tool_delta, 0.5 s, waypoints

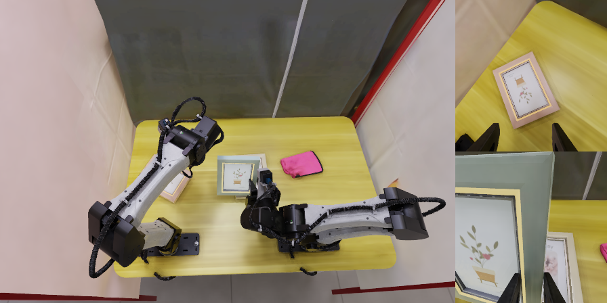R 93 817 338, -24 34 91, 97 10 21, 22. L -163 750 391, -46 81 38, 78 16 60, 50. Camera 944, 1 88 48, 100 -1 0

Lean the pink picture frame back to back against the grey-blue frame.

R496489502500497497478 L455472575506529452501
